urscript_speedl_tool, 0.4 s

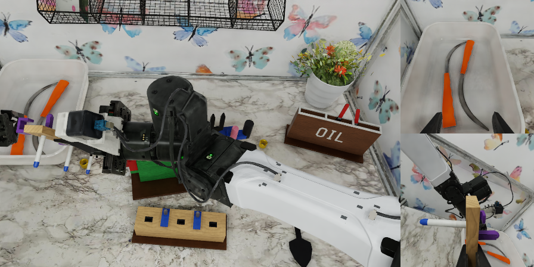R -178 376 264, -99 9 7, 3 -43 90, 10. L -391 534 418, 0 57 82, 100 -1 1, 56. Camera 698, 5 80 60, 100 -6 0

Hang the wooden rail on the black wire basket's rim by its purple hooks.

speedl(in_tool([-0.007, 0.050, -0.023, -0.22, 0.16, 0.32]), a=5) # right
rq_move(255) # right
speedl(in_tool([0.011, 0.075, -0.086, -0.18, 0.35, 0.15]), a=5) # left
rq_move(105) # left
